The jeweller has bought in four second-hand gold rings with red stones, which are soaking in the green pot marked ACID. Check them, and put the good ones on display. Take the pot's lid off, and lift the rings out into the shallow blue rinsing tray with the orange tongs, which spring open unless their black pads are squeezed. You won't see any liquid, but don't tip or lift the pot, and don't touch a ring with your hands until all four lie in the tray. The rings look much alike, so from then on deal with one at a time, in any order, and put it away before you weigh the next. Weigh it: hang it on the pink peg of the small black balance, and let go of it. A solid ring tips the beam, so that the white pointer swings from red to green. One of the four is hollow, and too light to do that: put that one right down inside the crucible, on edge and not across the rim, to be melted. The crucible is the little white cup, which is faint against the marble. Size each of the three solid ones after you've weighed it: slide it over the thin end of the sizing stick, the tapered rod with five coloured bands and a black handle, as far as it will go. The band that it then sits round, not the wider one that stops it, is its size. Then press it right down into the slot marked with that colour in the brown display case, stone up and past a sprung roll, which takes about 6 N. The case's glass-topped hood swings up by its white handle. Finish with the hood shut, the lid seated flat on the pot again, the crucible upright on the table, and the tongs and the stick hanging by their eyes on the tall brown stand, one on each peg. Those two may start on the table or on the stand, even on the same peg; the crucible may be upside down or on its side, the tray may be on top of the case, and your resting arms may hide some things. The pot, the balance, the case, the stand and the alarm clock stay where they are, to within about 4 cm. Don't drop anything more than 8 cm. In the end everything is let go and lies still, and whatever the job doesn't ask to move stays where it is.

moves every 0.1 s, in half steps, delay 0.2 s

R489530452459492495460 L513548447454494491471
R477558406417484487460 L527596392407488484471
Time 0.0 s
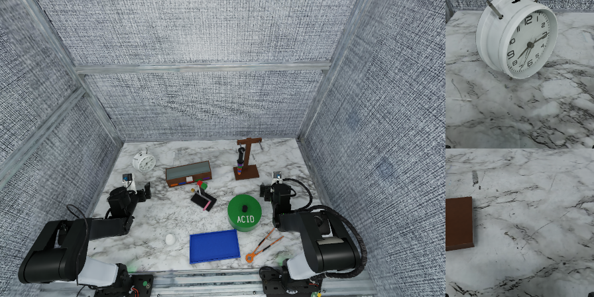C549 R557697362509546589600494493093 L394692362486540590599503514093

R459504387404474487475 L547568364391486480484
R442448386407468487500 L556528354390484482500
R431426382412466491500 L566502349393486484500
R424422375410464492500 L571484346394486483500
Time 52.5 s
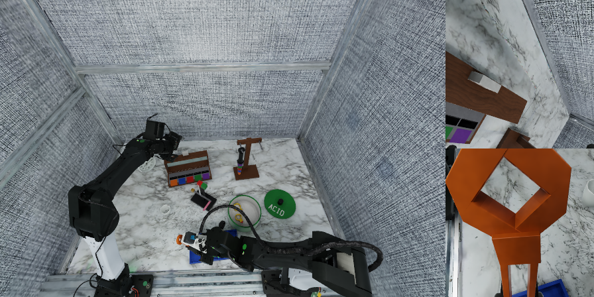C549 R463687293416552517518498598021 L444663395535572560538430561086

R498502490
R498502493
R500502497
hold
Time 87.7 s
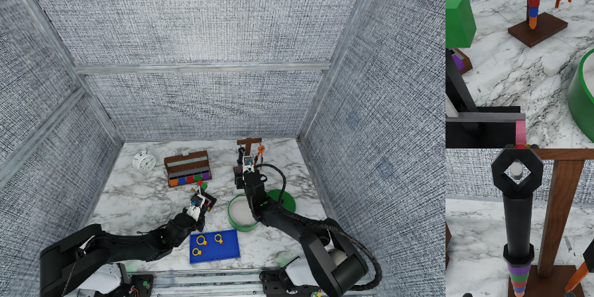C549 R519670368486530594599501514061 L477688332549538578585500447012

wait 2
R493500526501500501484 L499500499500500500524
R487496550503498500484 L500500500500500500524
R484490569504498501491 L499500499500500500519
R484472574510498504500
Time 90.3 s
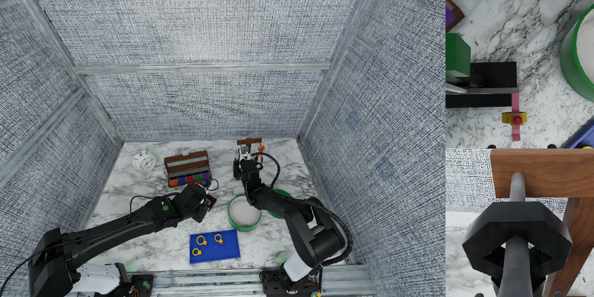C549 R517670382487529595599501514047 L476679328531582548584500446035

L493510496
L496504499
hold
hold
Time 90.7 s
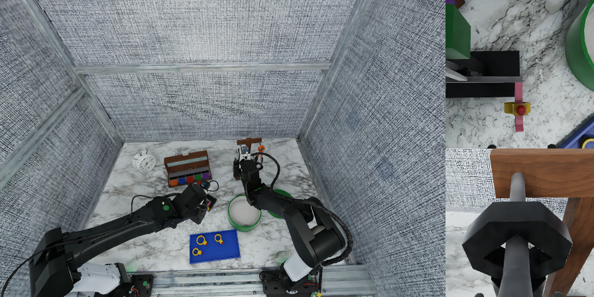C549 R517670382487529595599501514047 L475680327528584546585500447035

R500500500500500500460 L505514510506500503500
R500500500500500500460 L512526522509500505500
R500500500500500500473 L517538526510500507500
R500500500500500500481 L520544526509500508500
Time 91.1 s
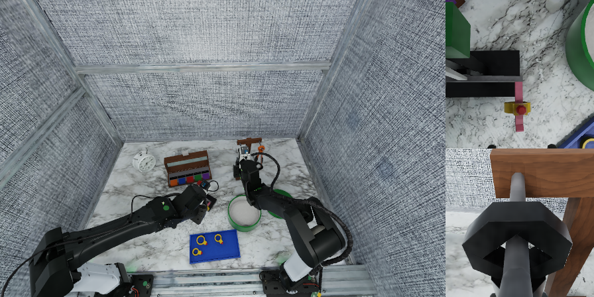C549 R517670382487529595599501514023 L475681327528584546585501447035

R500500500500500500481 L515534522509502505500
R500500500500500500481 L515524519509502502500
R500496500 L511520518507502501500
R501490499499500499490 L509520516506502503500
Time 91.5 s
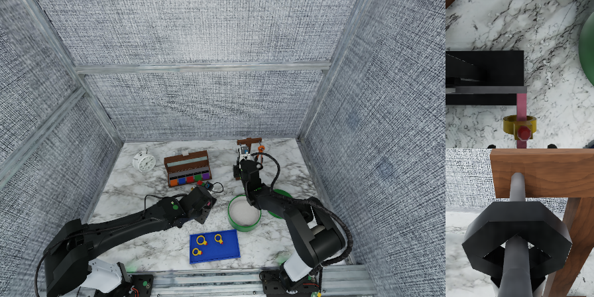C549 R517670382486529595599501514020 L476689330524586546585504448035

R503488484 L506516514506502503500
R504486471500502500490 L503508511506502503500
R506486460 L502502510507502501500
R510486453 L502500510507502501500
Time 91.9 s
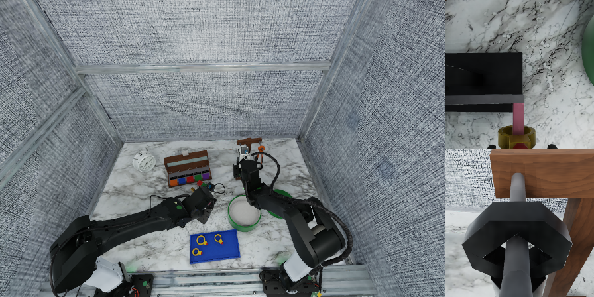C549 R517670382487530595599501514020 L477692331523586546585505448035

R508490443 L500500508507502501500
R507490436 L500500508507502501500
R506492449 L500500506
R505496467 L502498504
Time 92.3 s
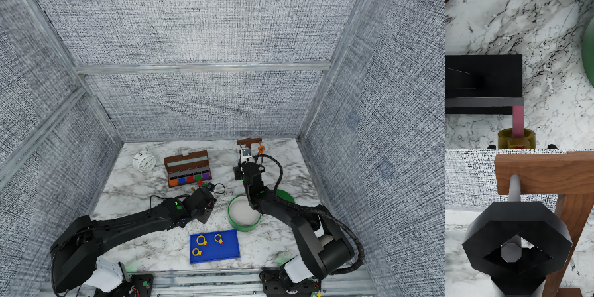C549 R518668376487529595599501514020 L477692331523585547585505448035

R506506481 L502498504
R506512484
R505512486
R505510486
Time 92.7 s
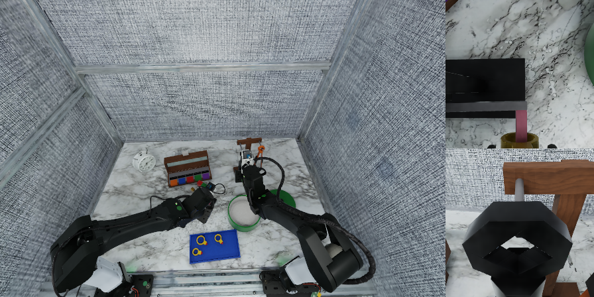C549 R518665373487528595599501514020 L477692332523584549585507448035

R504508487
R502500491
R500496497
hold
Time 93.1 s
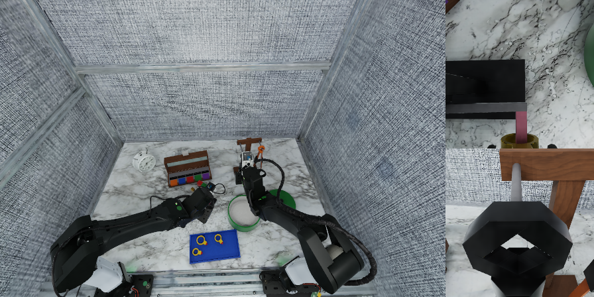C549 R519667371488529595599501513020 L477692332523584549585507448035

hold
hold
R488504465485482514490
R478508432472468526490
R477484420460450550490
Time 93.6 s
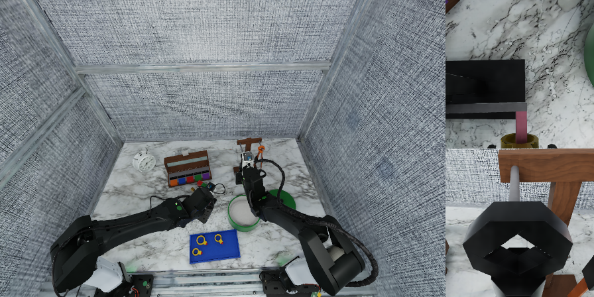C549 R519667371488530595599502513020 L477692332523584549585507448035

R478462429455438568490
R492448447450438576490
R489432452450436579490
R487406451453434582490
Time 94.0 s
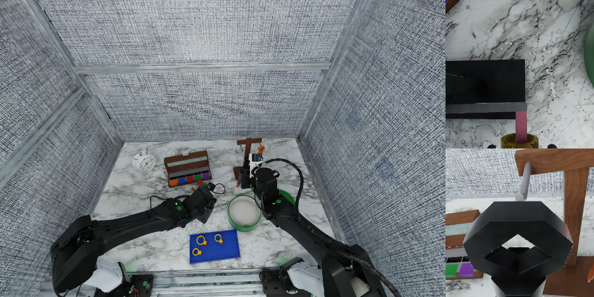C549 R520662362464535586592527528020 L477692332523584549585507448035

R493392448455432583490
R503388446456432582490
R513394447455430577490
R524420468464442561490
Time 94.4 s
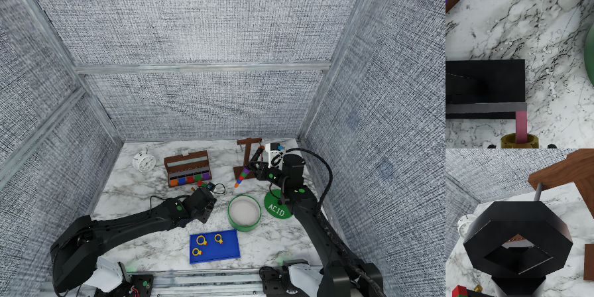C549 R525648359434529569567565536020 L477692332523584549585507448035

R536436487473456545490
R521462486482470529490
R506480484488476519490
R495494482491482513490
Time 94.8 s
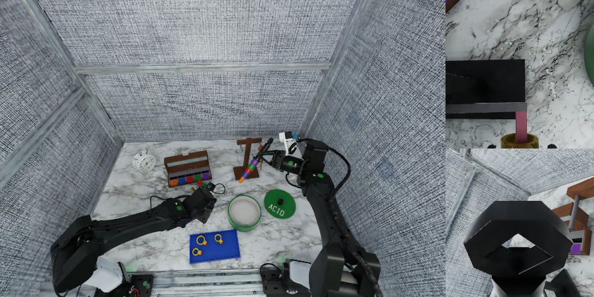C549 R531635359416517552540584537020 L477692332523584549585507448035

R495498488492486509490
R497498492493488507490
R498500493495490506490
R500500497496492504490
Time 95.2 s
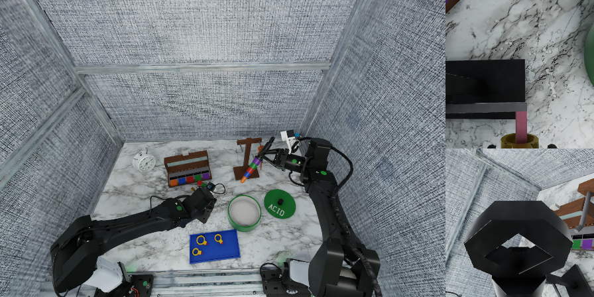C549 R531633358413514547534587537020 L477692332523584549585507448035

hold
hold
hold
hold
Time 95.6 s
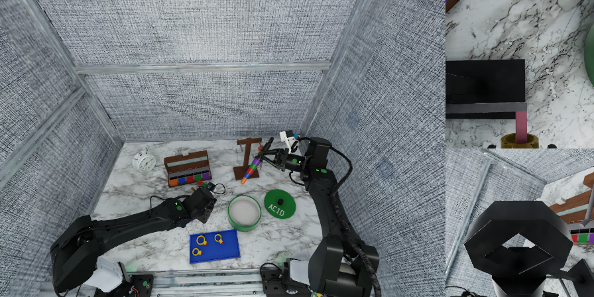C549 R531633357411513544530589535020 L477692332523584549585507448035

hold
hold
L500500497499500501466
L499500499499500501466
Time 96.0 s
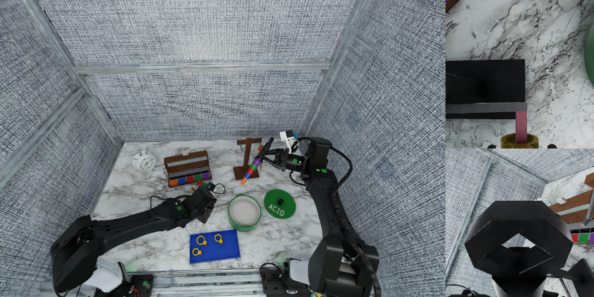C549 R531633357411513543530588536020 L477692332523584549585507448035

L500500500500500500485
L499502499499500501489
L499502499499500501489
L499502499499500501489
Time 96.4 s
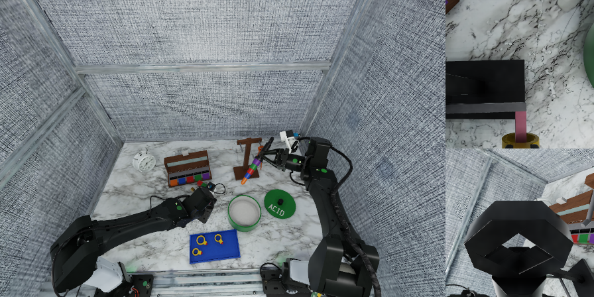C549 R531633357411513543530588536020 L478691332524584549585507448012

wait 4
L498492493494502497490
L496482486490502493490
L495472485490502491490
L493462481492500488490
L489460474497498489490
L486458471501496487490
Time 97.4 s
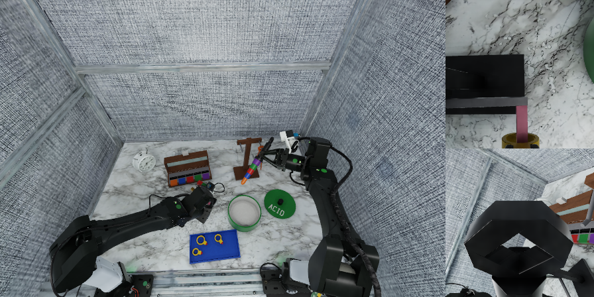C549 R531633357411513543530588536020 L476691331523586545585505447012

L487458461500496482490
L487466448496496480490
L521444449491502462490
L554418457489504444490
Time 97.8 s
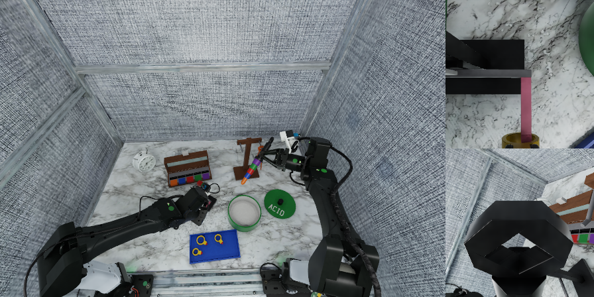C549 R531633357411513543530588536020 L473688326525587543586501448012

L594378479496514424490
L623346498505524411490
L641322519520532405490
L648300533532536402490
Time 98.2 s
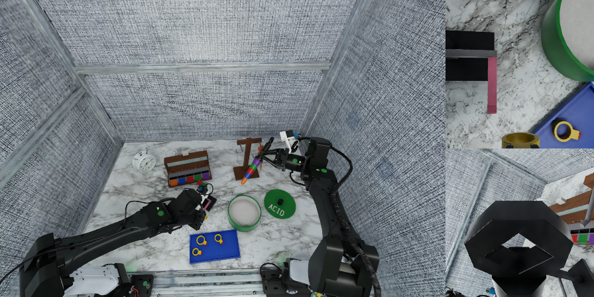C549 R531633357411513544530588536020 L478681320543583536583481447012

L632308541536534412490
L617328541538530421490
L590366538531524442490
L569390537526516459490
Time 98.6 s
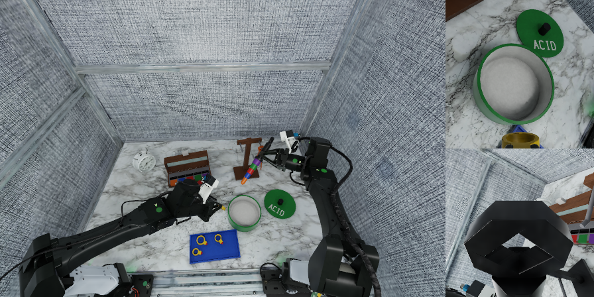C549 R531633357411513544530588536020 L495663323573561533564458436012

L558394544524510468490
L551394548523506472490
L537406536521504476490
L525420523520504478490
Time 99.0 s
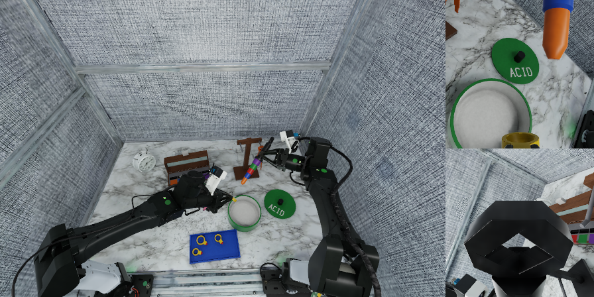C549 R531633357411513544530588536020 L504657328581551530555453431012

L515432511517504481490
L515436508519504482490
L513436509519504482490
L513436509519504482490
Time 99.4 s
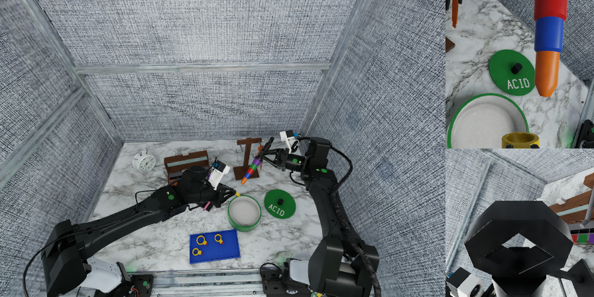C549 R531633357411513544530588536020 L506654331582548531554452431012

L513438509516504482490
L510444507515502484490
L506458505511502488490
L501472501507500493490
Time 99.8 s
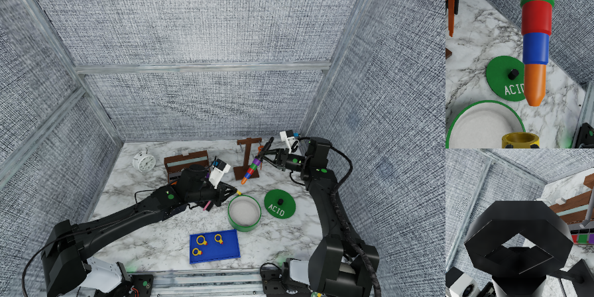C549 R531633357411513544530588536020 L508651331584545531552453428012

L500480500504500496490
L499486499
L499490499
L499494499
